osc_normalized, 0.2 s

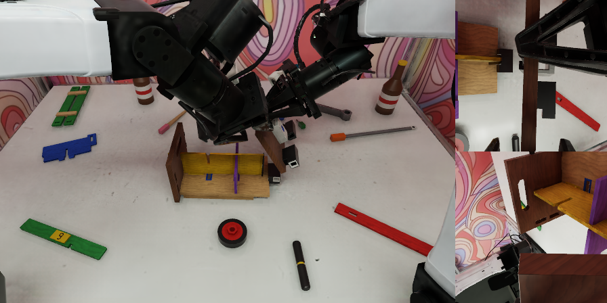R 319 -86 179, -16 85 -50, -14 -52 -85, 11. L 245 -68 198, 38 -50 -78, -5 -85 52, 41. Camera -127 -34 495, 74 2 -68, 0 -100 -3

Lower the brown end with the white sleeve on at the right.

[0.000, 0.000, 0.000, 0.000, 0.000, 0.000, 1.00, 0.015, -0.023, -0.033, 0.000, 0.000, 0.000, 0.13]
